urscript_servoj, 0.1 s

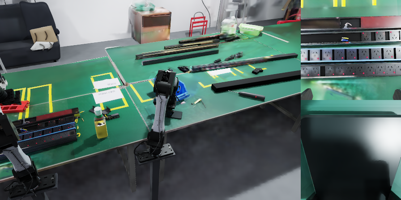R joints -36 114 76 -53 1 -95, 288 -519 15, -1 0 -100, 86 -52 -1, 78. L joints 14 76 97 -84 6 10, 272 356 306, 48 1 -88, 2 -100 0, 95. Camera -720 -31 938, 76 -26 -59, -32 -95 1
servoj([-0.6308, 1.9852, 1.3334, -0.9274, 0.0108, -1.6617]) # right
rq_move(46) # right
servoj([0.2397, 1.3259, 1.7015, -1.4596, 0.1098, 0.1827]) # left
rq_move(0) # left

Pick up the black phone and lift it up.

servoj([-0.6162, 1.9325, 1.3707, -1.0202, 0.0172, -1.5875]) # right
rq_move(157) # right
servoj([0.1574, 1.2471, 1.6072, -1.4031, 0.0696, 0.1655]) # left
rq_move(94) # left
